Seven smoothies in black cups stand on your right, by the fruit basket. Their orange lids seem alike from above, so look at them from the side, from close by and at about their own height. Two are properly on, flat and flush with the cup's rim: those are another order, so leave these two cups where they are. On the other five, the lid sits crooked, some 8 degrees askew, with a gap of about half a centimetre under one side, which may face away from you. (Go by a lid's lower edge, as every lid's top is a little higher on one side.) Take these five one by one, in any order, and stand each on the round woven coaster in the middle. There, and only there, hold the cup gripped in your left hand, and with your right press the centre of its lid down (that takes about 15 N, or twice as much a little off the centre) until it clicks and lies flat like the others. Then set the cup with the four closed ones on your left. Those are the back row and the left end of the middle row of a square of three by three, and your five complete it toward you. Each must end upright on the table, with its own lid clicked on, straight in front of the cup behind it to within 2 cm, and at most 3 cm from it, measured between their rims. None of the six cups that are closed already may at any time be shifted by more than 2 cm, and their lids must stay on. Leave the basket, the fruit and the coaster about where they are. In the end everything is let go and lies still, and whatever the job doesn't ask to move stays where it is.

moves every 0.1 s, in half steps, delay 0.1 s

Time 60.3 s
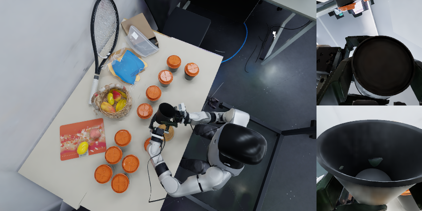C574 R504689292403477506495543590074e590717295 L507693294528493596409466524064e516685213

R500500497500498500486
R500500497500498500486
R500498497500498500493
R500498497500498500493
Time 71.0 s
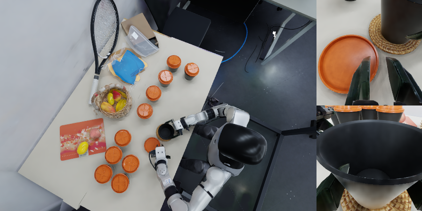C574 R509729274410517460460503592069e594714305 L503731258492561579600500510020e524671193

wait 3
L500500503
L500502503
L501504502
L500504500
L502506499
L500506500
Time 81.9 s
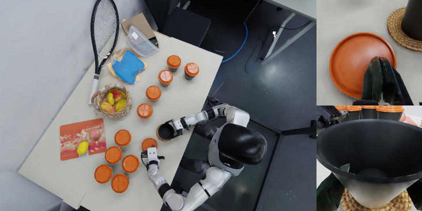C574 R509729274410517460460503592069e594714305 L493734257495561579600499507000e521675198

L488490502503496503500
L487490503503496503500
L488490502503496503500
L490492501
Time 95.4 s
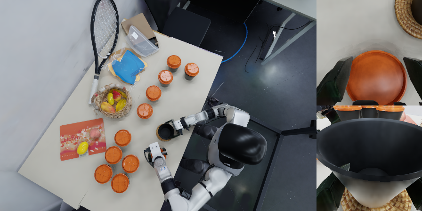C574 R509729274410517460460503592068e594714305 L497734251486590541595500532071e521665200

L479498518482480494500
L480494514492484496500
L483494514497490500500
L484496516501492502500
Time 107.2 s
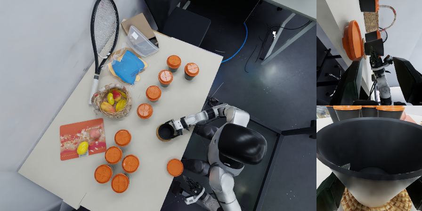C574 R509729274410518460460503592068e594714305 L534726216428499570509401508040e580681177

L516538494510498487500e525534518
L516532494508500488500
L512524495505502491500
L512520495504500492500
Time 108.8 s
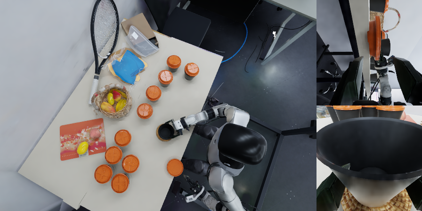C574 R509729274410518460460503592068e594714305 L536735215428500569501400501040e585692183

hold
hold
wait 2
L488502505
L478506511
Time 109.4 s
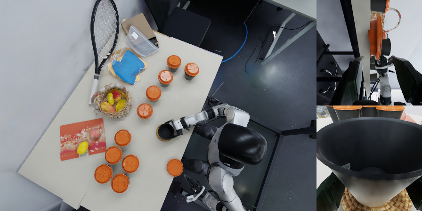C574 R509729274410518460460503592068e594714305 L537736215428500569500400501040e585692183

L469506518
L467504520
L470500517e506522516
L476498515e511522519
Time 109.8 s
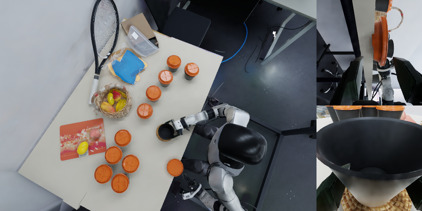C574 R509729274410518460460503592068e594714305 L532737218428501569500400501040e584694184

L480498514
L482498513
L485498513
L485496513
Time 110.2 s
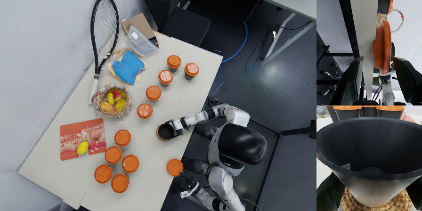C574 R509729274410518460460503592068e594714305 L529738220428501569500400501040e585697186

L485496513
L488496510e507514515
L491496505e507512515
L497496503
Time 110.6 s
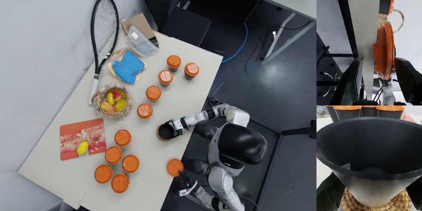C574 R509729274410518460460503592068e594714305 L528738222427501568500400501040e585698187

L496496501
L496496501
L496496501
L496496501
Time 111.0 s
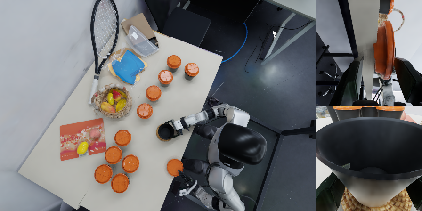C574 R509729274410518460460503592068e594714305 L528738222428501569500400501040e586699188

L498496501
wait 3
L502496499501500502494
L503496497501500502494
L502496496501500502489
L502498496500500500492
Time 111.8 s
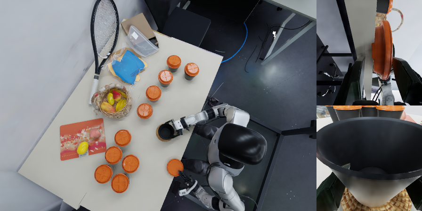C574 R509729274410518460460503592068e594714305 L528737222428500569501400500033e586699188

hold
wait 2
L503502497
L502502499499500498494
L502502499499500498494
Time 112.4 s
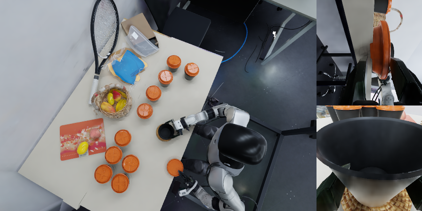C574 R509729274410518460460503592068e594714305 L528737222428499569501400500026e586698188

hold
hold
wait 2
L500500500500500500494
L500500500500500500494
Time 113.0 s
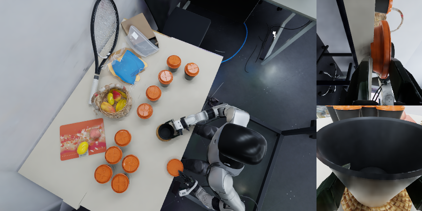C574 R509729274410518460460503592068e594714305 L528737222428500569501400501021e586698188

hold
hold
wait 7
L499500498500500500493
L500500500500500500493
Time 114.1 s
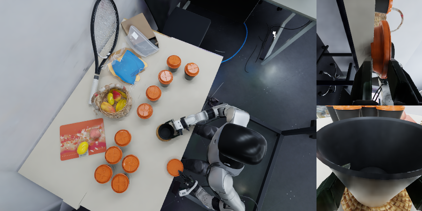C574 R509729274410518460460503592068e594714305 L528737222428500570501400501016e586698188

L500500500500500500495
L500500500500500500495
L500500500500500500495
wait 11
L500496500
L500492500
L500484500
L499480498
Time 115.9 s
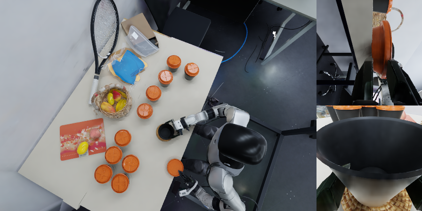C574 R509729274410518460460503592068e594714305 L528736222428500570500400501015e587697188

L497472500
L494466502e519490507
L489456509e522490510
L485452513
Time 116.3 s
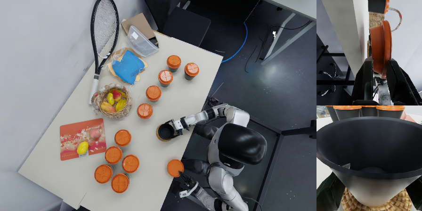C574 R509729274410518460460503592068e594714305 L528732222428501569500400501015e589695187

L483452517
L477452516
L477460516
L479466515e507508512
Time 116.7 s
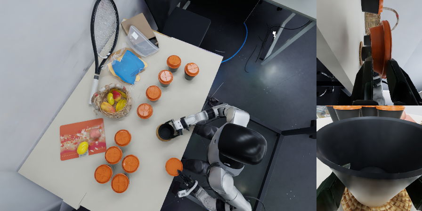C574 R509729274410518460460503592068e594714305 L525724224428501570500400502015e591693188

L486478509e507510512
L493488504
L498494501
L498496501
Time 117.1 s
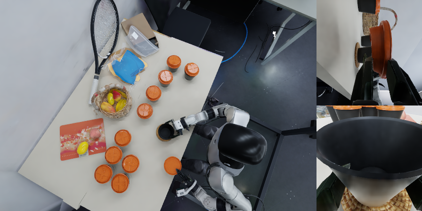C574 R509730274410518460460503592068e594714305 L523721226428501570500400502015e592694189

L498496501
L498496501
hold
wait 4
L497496503497500505490
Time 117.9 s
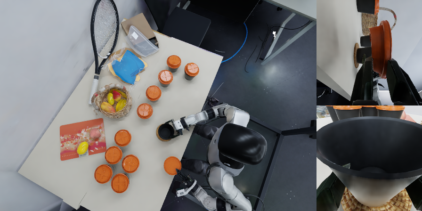C574 R509730274410518460460503592068e594714305 L523721226428500570501400501015e592694189

L494494505492502509490
L492490509484504516490
L491490511477504519490
L490488513472504526490e504514515
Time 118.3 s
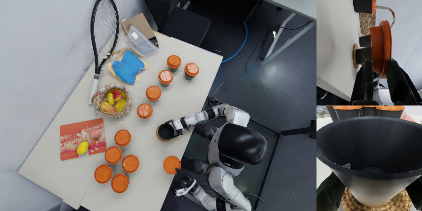C574 R509730274410518460460503592068e594714305 L522719227429499570507400505015e592695190

L489486515469506528490e504516515
L492488515466508531490
L492488515466508531490
L493488514467506533490
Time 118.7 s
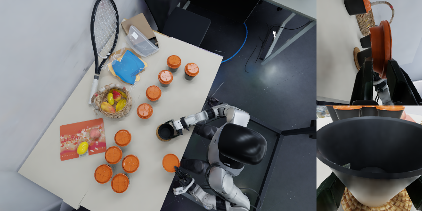C574 R509730274410518460460503592068e594714305 L520716229431499573523405521015e592697192

L492488515469506534490
L493488514467506535490
L493488514467506535490
L495490512467506535490
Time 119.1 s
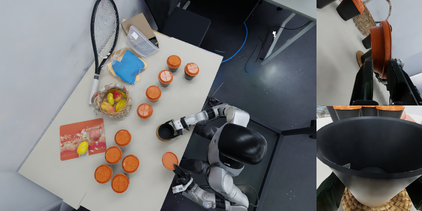C574 R509730274410518460460503592068e594714305 L518714232434499575541416535015e592699193

L495490512469508534490
L496492514470508536490
L496492514470508536490
L497492515468506537490
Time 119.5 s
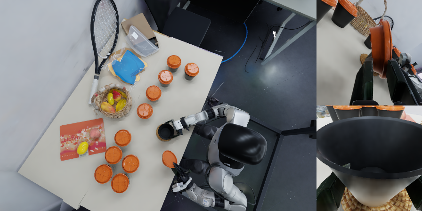C574 R509730274410518460460503592068e594714305 L517712233437499577558433546015e591700193

L499492514470506536490
L500492516471508537490
L500492516471508537490
L500494516471508537490
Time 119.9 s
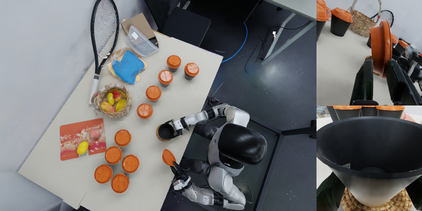C574 R509730274410518460460503592068e594714305 L516710235439499579571455554015e590702194

L500494516471508537490
L500494518472508539490
L501494517474508537490
L501496517474508537490
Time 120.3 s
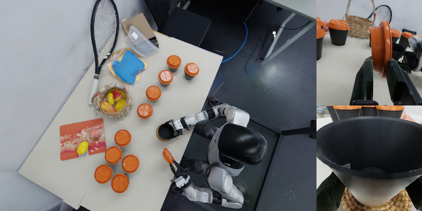C574 R509730274410518460460503592068e594714305 L516709238442499582580480556015e589704195

L503498516473508536490
L501498517472508539490
L501498517472508539490
L501498517475508539490
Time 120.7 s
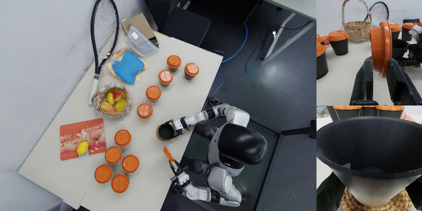C574 R509730274410518460460503592068e594714305 L516707240446499584584506554014e587706196

L504500517475508539490
L504500517475508539490
L504500520475508539490e486508499
L504500520477510538490
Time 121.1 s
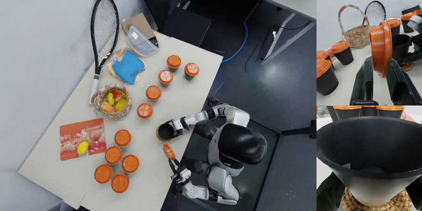C574 R509730274410518460460503592068e594714305 L516706242449498586581532549015e585708197

L504500520477510538490
L504498520478510539490
L504500520476508540490
L504500520476508540490
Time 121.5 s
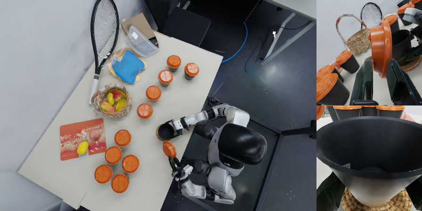C574 R509730274410518460460503592068e594714305 L516706245453499588573555540015e582710197

L504502520476508540490
L502502522478508539490
L502502522479508541490
L504502523479508541490
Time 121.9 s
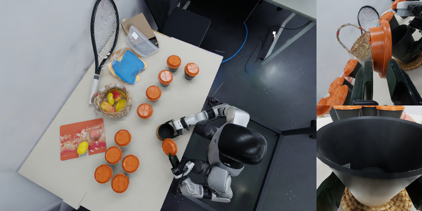C574 R509730274410518460460503592068e594714305 L516705248457499590559575529015e579712198

L504502523479508541490
L502504524479508541490
L502504524482510541490
L502504527482510541490
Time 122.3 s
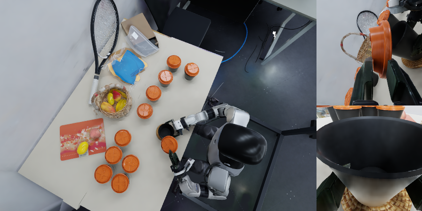C574 R509730274410518460460503592068e594714305 L516705252461500592540590517015e576714200

L503504529482510541490
L502506530484508540490
L500508531484508537490
L501508523488506523490
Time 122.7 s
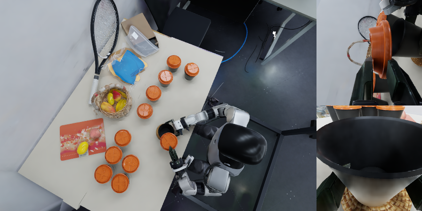C574 R509730274410518460460503592068e594714305 L516705256465499594518598507015e572717203

L501508520491504518490
L501506520494504515490
L500504521494504518490
L500506521493504514490
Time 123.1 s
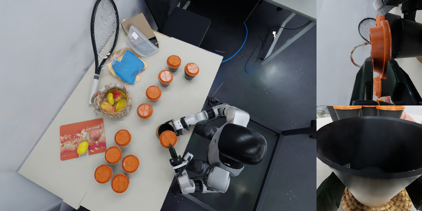C574 R509730274410518460460503592068e594714305 L516706259466500594506600502015e569718206

L500506521495504512490
L498504520496504508490
L500502516497504505490
L501502510
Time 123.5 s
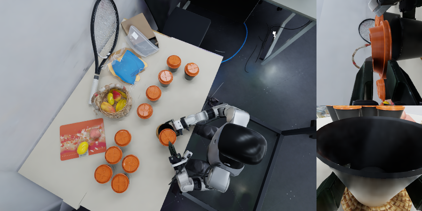C574 R509730274410518460460503592068e594714305 L515707261467501594500600499015e568719209

L504500507
L505500509
L505498509
L505498509
L504498507
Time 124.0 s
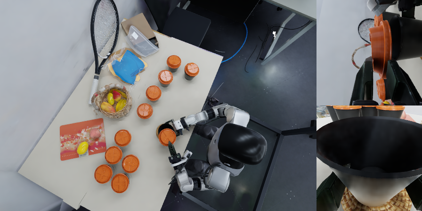C574 R509730274410518460460503592068e594714305 L515707262467501594500600499015e568719209

L501500504
hold
hold
hold
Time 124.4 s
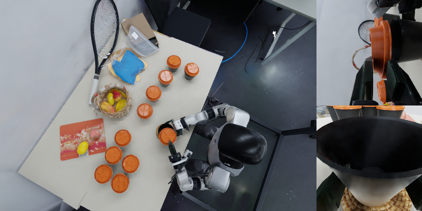C574 R509730274410518460460503592068e594714305 L516707263468501595499600499015e567719209

hold
L506506501503500500490
L510512502
L508518501
L503522497
L500518497
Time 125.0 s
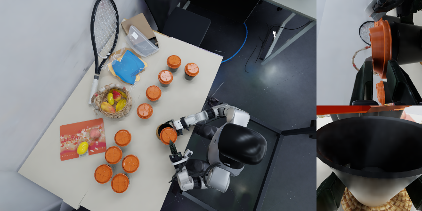C574 R509730274410518460460503592068e594714305 L517708263469499595499600500015e569719211

L499516498
L499514498
L499514498
L499512498
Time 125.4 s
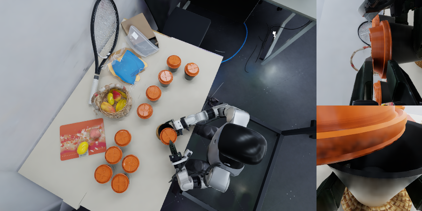C574 R509730274410518460460503592068e594714305 L517711263469500595499600500015e569719211

L499508498
L499506498e504498489
Le503496487
hold
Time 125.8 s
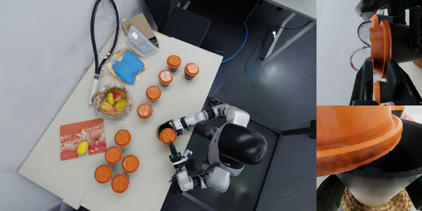C574 R509730274410518460460503592068e594714305 L517712263469500595499600500015e569719212

hold
hold
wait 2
L500504500
L500506500
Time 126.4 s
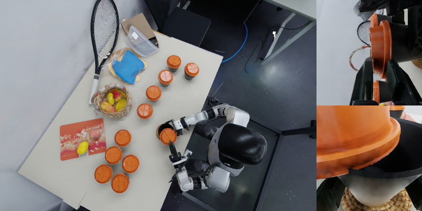C574 R509730274410518460460503592068e594714305 L517713263468500595499600500015e569719211

L500506500
L501504502
hold
hold
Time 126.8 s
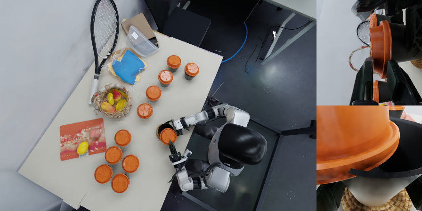C574 R509730274410518460460503592068e594714305 L517713263468500595499600499015e569719211

hold
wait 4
L500502500
L500504500
L500506500
